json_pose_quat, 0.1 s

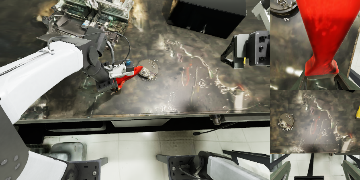R 271 -280 299, 45 -1 -89, -1 -100 1, 92. L 315 71 76, 4 -35 -94, -98 -21 4, 47. Camera 69 11 568, 41 -4 -91, -4 -100 3
{"right": {"position": [0.271, -0.280, 0.299], "rotation": [0.005, 0.973, -0.003, 0.230], "gripper": 0.092}, "left": {"position": [0.315, 0.071, 0.076], "rotation": [0.127, 0.769, -0.614, 0.128], "gripper": 0.047}}

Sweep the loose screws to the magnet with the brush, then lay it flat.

{"right": {"rotation": [0.005, 0.973, -0.003, 0.231]}, "left": {"position": [0.275, 0.120, 0.072], "rotation": [-0.041, 0.775, -0.631, -0.011], "gripper": 0.001}}
